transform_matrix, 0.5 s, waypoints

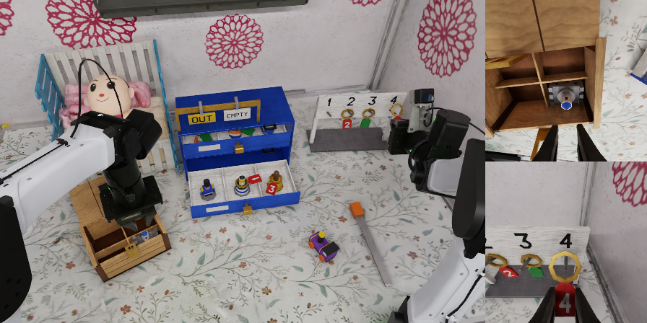R 450 -474 138, 95 -12 -30, -12 -99 0, 21. L 309 130 102, -2 0 -100, 25 -97 -1, 21. Camera -119 2 745, 65 -12 -76, -18 -98 0
right matrix: 0.297 -0.124 0.947 0.450 -0.039 -0.992 -0.118 -0.474 0.954 -0.002 -0.300 0.138; gripper: 0.021
left matrix: 0.969 0.248 -0.019 0.309 0.248 -0.969 0.001 0.130 -0.018 -0.006 -1.000 0.102; gripper: 0.021

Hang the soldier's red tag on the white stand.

right matrix: 0.297 -0.122 0.947 0.457 -0.035 -0.993 -0.117 -0.475 0.954 0.002 -0.299 0.120; gripper: 0.008
left matrix: 0.970 0.245 -0.005 0.309 0.245 -0.970 -0.003 0.131 -0.006 0.002 -1.000 0.102
